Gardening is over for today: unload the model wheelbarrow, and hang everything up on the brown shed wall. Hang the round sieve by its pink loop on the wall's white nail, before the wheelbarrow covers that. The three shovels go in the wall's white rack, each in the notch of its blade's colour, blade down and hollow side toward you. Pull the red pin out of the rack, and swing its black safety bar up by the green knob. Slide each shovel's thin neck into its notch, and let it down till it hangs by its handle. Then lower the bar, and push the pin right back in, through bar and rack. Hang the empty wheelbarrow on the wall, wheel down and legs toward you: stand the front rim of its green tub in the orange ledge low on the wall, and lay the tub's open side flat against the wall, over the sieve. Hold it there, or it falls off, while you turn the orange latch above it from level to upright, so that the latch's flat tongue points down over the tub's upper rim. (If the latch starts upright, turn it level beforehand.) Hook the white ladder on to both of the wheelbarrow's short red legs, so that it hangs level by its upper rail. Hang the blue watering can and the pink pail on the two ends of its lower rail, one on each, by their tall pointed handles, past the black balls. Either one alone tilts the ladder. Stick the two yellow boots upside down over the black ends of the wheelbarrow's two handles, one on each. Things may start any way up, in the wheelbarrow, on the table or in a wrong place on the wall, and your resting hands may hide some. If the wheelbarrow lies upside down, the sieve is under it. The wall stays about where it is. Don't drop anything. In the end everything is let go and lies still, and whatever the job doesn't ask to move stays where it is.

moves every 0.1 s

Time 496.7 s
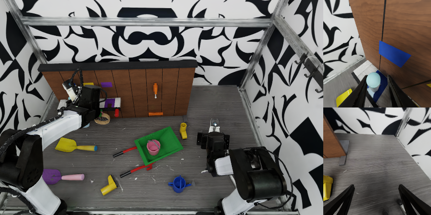C551 R562698380521545587598486484096 L401663400432535564568499573044

L497506494497498502500
L497506494497498502500
L497506494497498502500
L496506494497498502500
L500504491497498502500
L505502488498499502500
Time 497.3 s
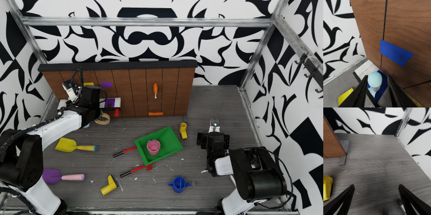C551 R562698380521545587598486484096 L401664399431535563568502573044

L509499486
L512495486
L514490483502500499500
L516489480502501498500
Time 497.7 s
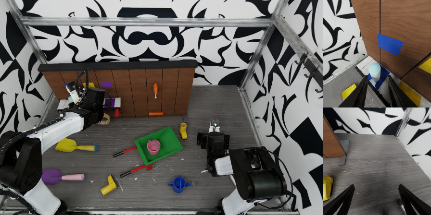C551 R562698380521545587598486484096 L405663395432535564569503572044

L519492477505507494512
L520497475507513491512
L521504475509517488514
L526504482511521485508
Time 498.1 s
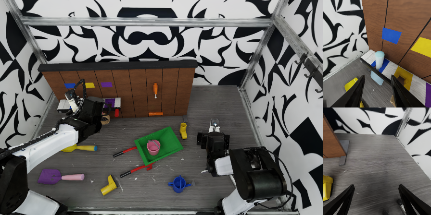C551 R562698380521545587598486484096 L410663385441537572576496565061

L531506487512524484511
L534508489512525484507
L535512489512526484510
L537513489513527484507
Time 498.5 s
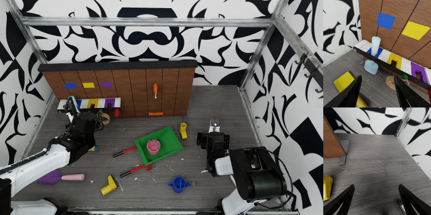C551 R562698380521545587598486484096 L416669377462537585586480548074

L537515489513527483511
L539514489514527483508
L538513491515526483513
L536511492515524485509
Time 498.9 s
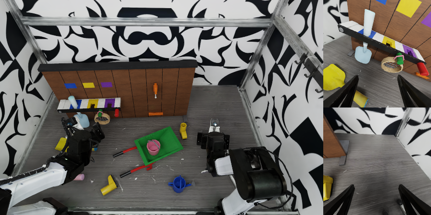C551 R562698380521545587598486484096 L423680371485535592590466527089

L532505495514521486505
L527495500512516489500
L522489510511512491500
L518487516510509493500
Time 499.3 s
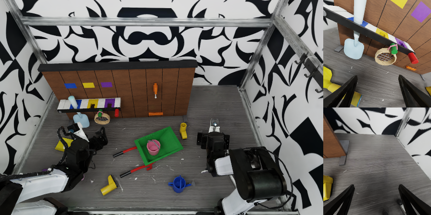C551 R562698380521545587598486484096 L428684369499530595590458515092

L514492517507507495500
L512492516507506496500
L511487516508505496500
L511486516508505496500
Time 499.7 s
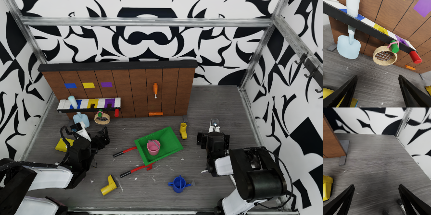C551 R562698380521545587598486484096 L430686372501530595589456512092

L511486516507505496500
L510487516506505496500
L510488514506505497500
L509489511505505497500
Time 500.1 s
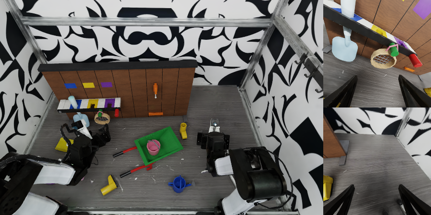C551 R562698380521545587598486484096 L431686375503528596589455511092

L508489508505504498500
L508489507505504498500
L507489506505504498500
L507490506504504498500
